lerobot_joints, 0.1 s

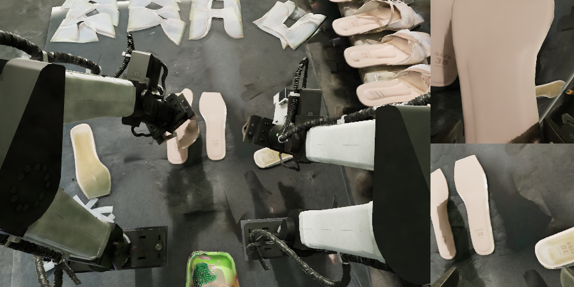R joints -5 92 19 6 -16 14, 259 -163 148, 42 24 -88, -19 -92 -34, 93. L joints -14 105 45 -15 24 -44, 291 43 161, 11 -45 -88, 44 -78 45, 74. Camera 46 -8 749, 30 -5 -95, -6 -100 3
{"right_j1.pos": -5.1, "right_j2.pos": 91.5, "right_j3.pos": 19.4, "right_j4.pos": 6.4, "right_j5.pos": -15.9, "right_j6.pos": 14.2, "right_grip.pos": 99, "left_j1.pos": -13.6, "left_j2.pos": 105.3, "left_j3.pos": 44.6, "left_j4.pos": -15.3, "left_j5.pos": 24.4, "left_j6.pos": -44.4, "left_grip.pos": 78}

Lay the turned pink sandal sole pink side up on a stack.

{"right_j1.pos": -2.5, "right_j2.pos": 101.8, "right_j3.pos": 22.9, "right_j4.pos": 8.6, "right_j5.pos": 3.2, "right_j6.pos": 40.5, "right_grip.pos": 100, "left_j1.pos": -19.1, "left_j2.pos": 111.1, "left_j3.pos": 38.1, "left_j4.pos": 5.9, "left_j5.pos": 3.8, "left_j6.pos": -33.4, "left_grip.pos": 63}
